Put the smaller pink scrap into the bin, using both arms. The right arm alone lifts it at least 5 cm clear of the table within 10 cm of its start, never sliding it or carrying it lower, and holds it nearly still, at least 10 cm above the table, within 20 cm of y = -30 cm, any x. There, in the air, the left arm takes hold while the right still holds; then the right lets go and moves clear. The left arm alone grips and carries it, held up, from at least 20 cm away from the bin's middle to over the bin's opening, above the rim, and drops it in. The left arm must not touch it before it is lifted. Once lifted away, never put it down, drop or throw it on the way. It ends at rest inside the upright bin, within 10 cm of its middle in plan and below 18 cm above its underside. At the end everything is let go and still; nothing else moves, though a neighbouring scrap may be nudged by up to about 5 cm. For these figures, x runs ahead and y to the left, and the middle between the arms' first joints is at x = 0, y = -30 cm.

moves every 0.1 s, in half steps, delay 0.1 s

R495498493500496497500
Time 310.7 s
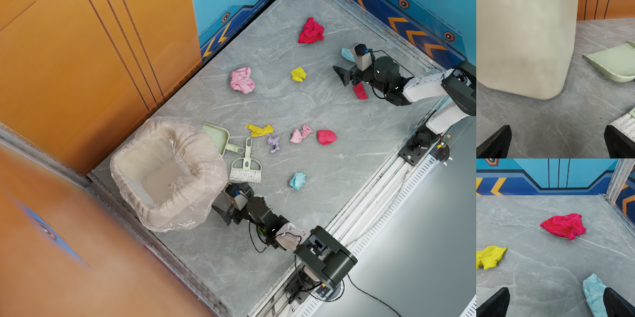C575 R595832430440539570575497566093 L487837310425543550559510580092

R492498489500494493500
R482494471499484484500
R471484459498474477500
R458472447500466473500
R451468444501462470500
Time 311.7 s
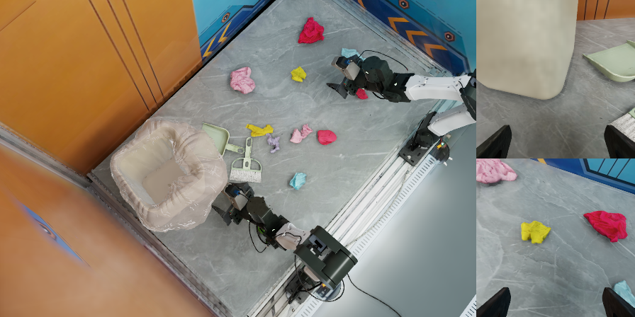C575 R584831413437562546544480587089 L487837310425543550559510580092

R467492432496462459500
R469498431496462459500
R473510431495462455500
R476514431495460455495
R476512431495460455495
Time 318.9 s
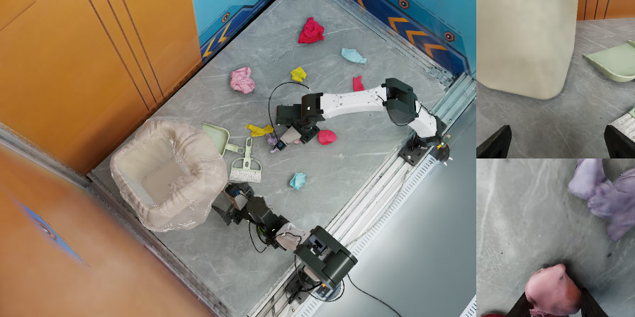C575 R555850366501600500434500575047 L487837310425543550559510580092

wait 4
R497498500
R497498500
R497498500
R496498501
R496498501
hold
hold
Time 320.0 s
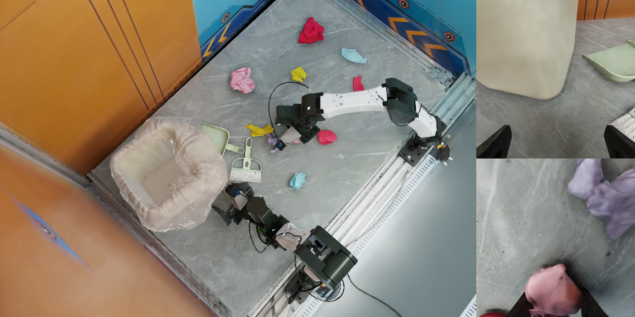C575 R555849366500600500434500575047 L487837310425543550559510580092

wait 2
R500492500 L505498504
R500484500 L509496506
R502458499 L522488514
R503436500 L534480520
R504434499494514502500 L542470525506500498500
R509440499488528504500 L542466522511500495500
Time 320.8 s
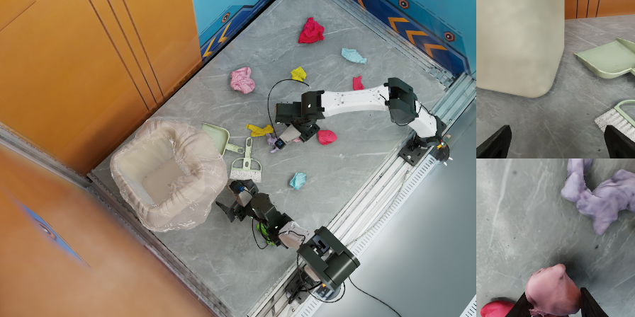C575 R553843365499600500434500575047 L493835314427543553563510577092

R514452495482542505500 L541470520515502490500
R510452500479552508500 L544474521517506486500
R507454503477556509500 L545478522519508485494
R507460500476558507500 L548478527520510483494
R508466497476558507500 L552478529520512483494
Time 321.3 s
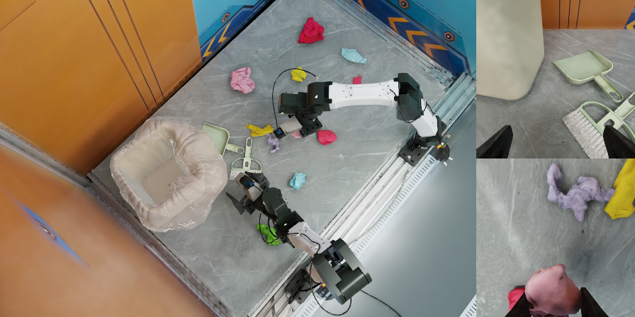C575 R555835365494599489458508590047 L502829320434542563568497573087

R505466497474558508500 L555478530521512481500
R500464497475558510500 L555476530522514482495
R494460499475558513500 L553474531522514482500
R492460499476558514500 L553474531522514482495
R492460499474558516500 L553474531522514482500
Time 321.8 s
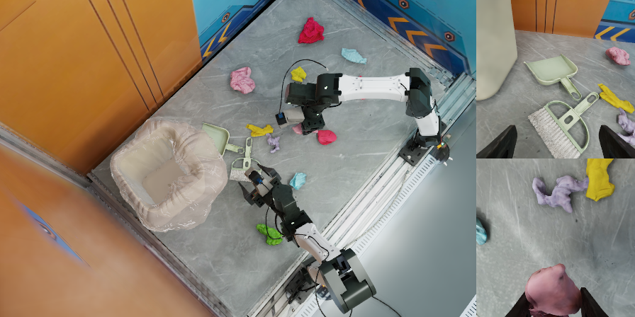C575 R556829365485597479489519598047 L513825327445539574574482565080

R490460500474558516500 L555472533522514482494
R488460504474558516500 L553470534522514482500
R486460505474560516500 L553466534522514482494
R486460505474560516500 L550462533523514484500
R486460505474558516500 L551458535526514484495
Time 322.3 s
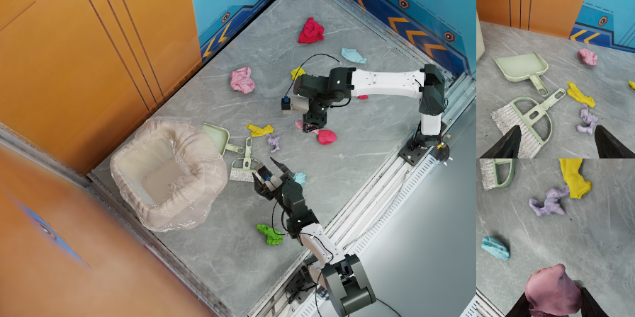C575 R557824365474593475517530594047 L523822332455537582577469556072

R483458507475558517500 L551454538526514484500
R482458510475558517500 L550448540529514485494
R482458510475558517500 L549442542531514485500
R482458513475558520500 L548436544534512486495
R482456513475558520500 L547434546534512486500
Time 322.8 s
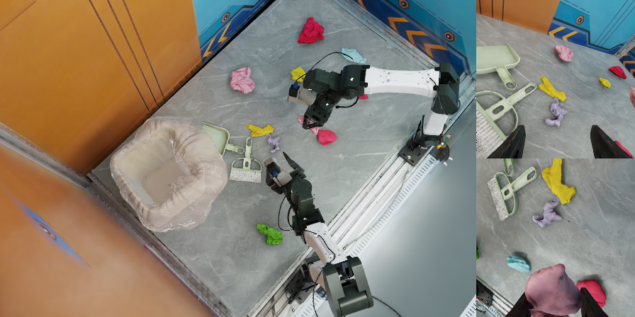C575 R557819366461588474544543579047 L533820337467533589578456545064

R481456515475560520500 L548434547534514486495
R479454519475560520500 L545434547534514486500
R481456521475560520500 L548434547534514486500
R481458525478560520500 L549432546534514486500
R482458530479560519500 L551432545534514486500
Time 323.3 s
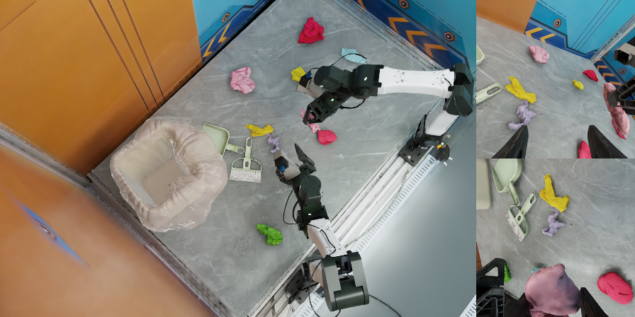C575 R558813367448582477564555553047 L543815344478524594577444532060

R481458533481560521500 L549430546534514486500
R482466530487546519500 L534438535529510489500
R483470531488544518500 L530440533529510489495
R484472533490542517500 L529440528528508490495
R484472533490540517500 L532442529526510489500
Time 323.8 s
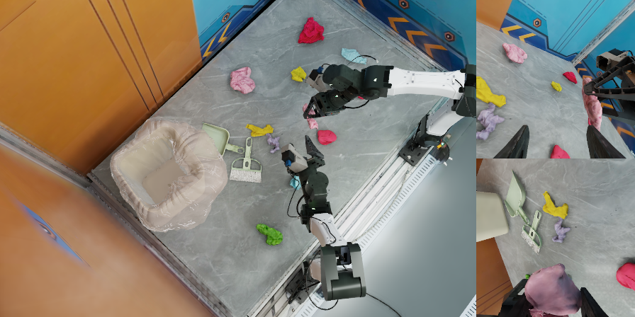C575 R558810369440578484573562527047 L551811350486515598574436520055

R485474530494532516500 L523448523521508492500
R485474530497528517500 L518450522523506494500
R485476528497526517500 L518454519520506493500
R488478528499526516500 L521456519518506495500
R488476528499524516500 L520454518518506495500
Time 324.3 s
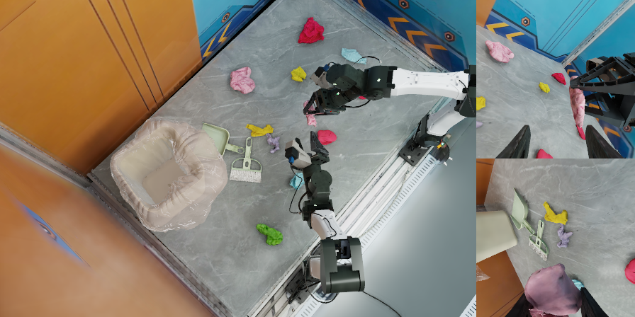C575 R558809371437576487575564515047 L554809352490511599572432515055

R487476526499522516500 L517454517519506496500
R487476526499522516500 L515458519518504495500
R488476525499522516500 L517460517517506496500
R489478522501518516500 L513460515517504496500
R488478521503514515500 L508460511516502499500
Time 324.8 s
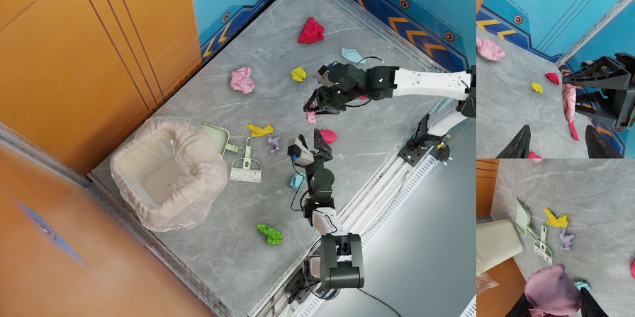C575 R558808372435575491575566506047 L557807354492507599570430511055

R487480519505510514500 L506464508513502498500
R487480519505508514500 L506466508512502499500
R487480519505508514500 L503466508512502499500
R487482516505508511500 L503466508512502499500
R489486512504504509500 L505470507510502500500
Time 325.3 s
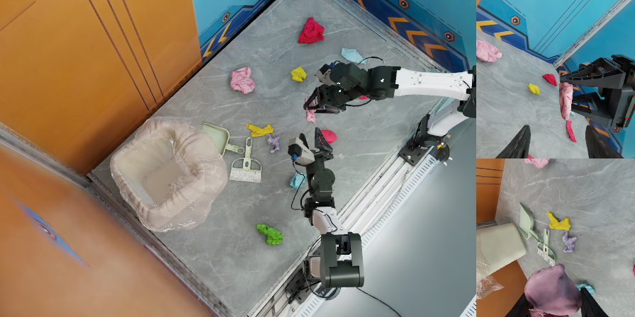C575 R557806374432573494573568504047 L557805355493505600570429509055

R490490507503502508500 L502480503507502500500
R495496503 L503490500
L502496499
hold
hold
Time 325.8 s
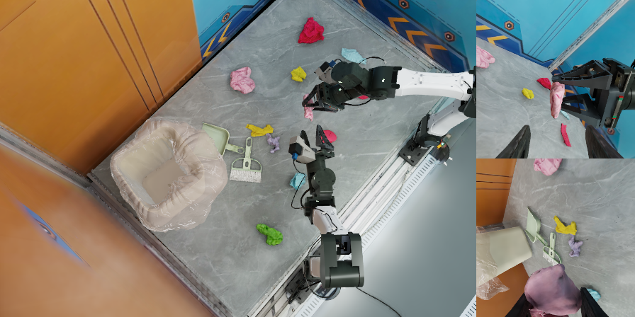C575 R556805375430571495571570504047 L557803355493502600570429506055

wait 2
L500502510
L498504521503500500500
L499506540504502499495
L497512548503504500495
L496508547503504500495
L498500536506504501500
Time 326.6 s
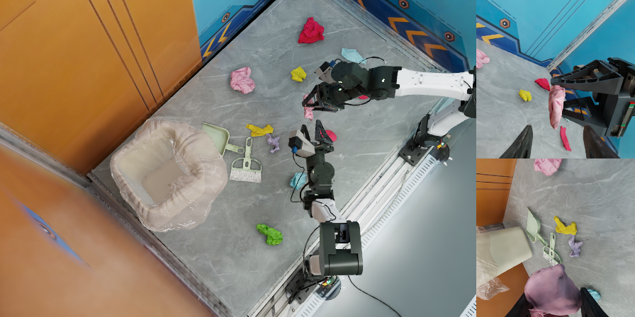C575 R556805375430571495571570504047 L559804363496500600570429503049

L495498528
L493502525
L493504522
L492506520
L491508519
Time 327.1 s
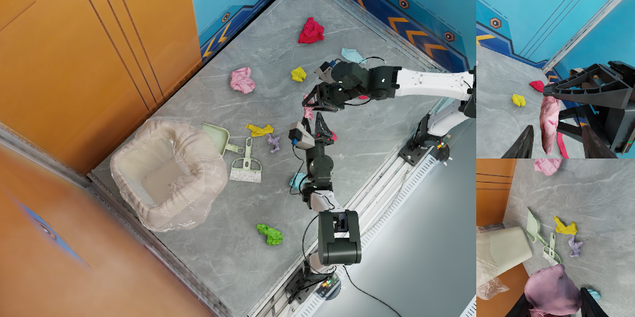C575 R556805375430571495571570504047 L559802367497497600570429500049

L491510519
L491510519
L490514514497498500495
L491516509496498501495
L491516504496498501492
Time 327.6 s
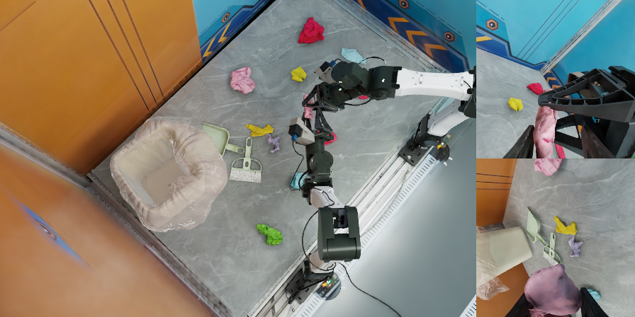C575 R556805375430571495571570504047 L559802370498496600570429499044

L491514504496498501494
L492514503
L491512504
L492514503
L494510502
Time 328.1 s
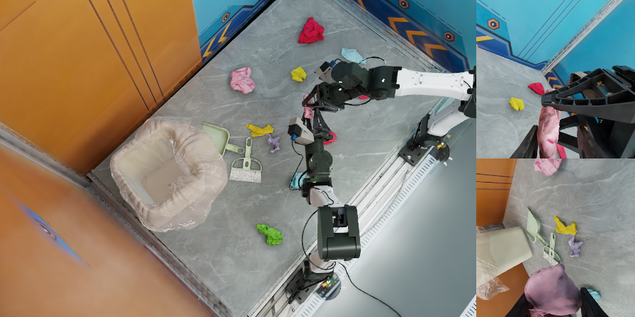C575 R556805375430571495571570504047 L558803370497497600570429500039

L498510501497500500495
L500506500498500501495
L500506500498500501492
L500504500498500501492
L502502499500500500492
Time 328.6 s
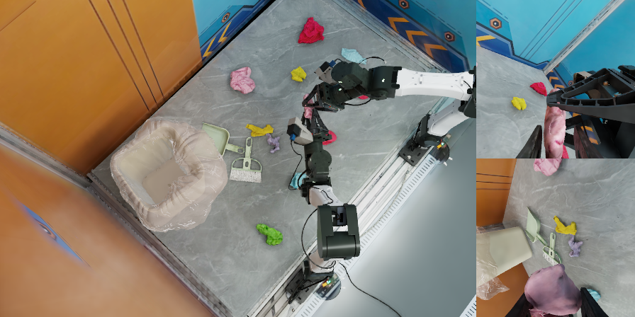C575 R556805375430571495571570504047 L558803370497498600570429501029

L500502500500500500492
L500502500500500500492
L502502499500500500492
L502498499500500500492
L502498499500500500492
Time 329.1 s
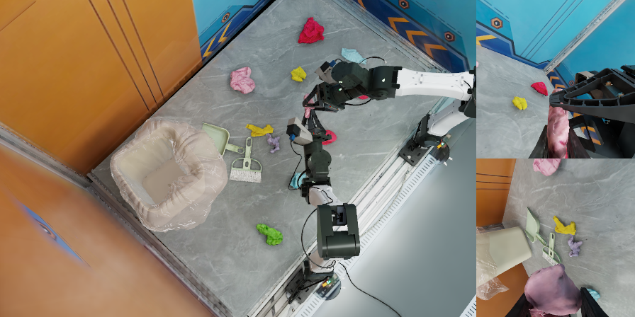C575 R556805375430571495571570504047 L557804370497498600570429501016

L502498499500500500493
L502498499500500500494
L502498499500500500495
L499498498500500500495
L499498498500500500506
hold
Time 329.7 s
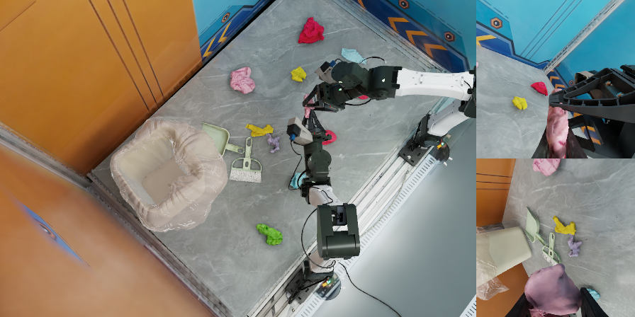C575 R556805375430571495571570504047 L557804370497498600571429501014

hold
hold
R497500500500500500526
R497498500500500500526
R499498498500500500516
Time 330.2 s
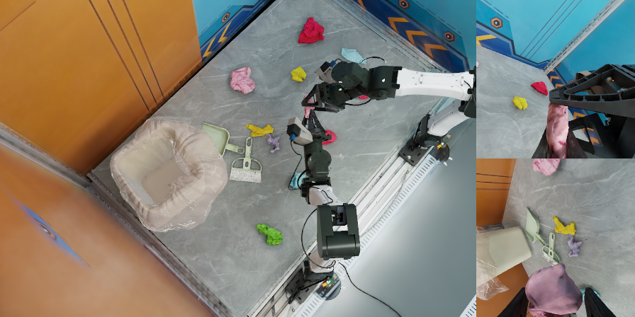C575 R556805375430571495571570504072 L557804370497499600571429501014

R499498498 L502496499
R499500498 L502494499
L502494499
R503494508 L499494498
R508488514 L499496498
R520476532
R530464547
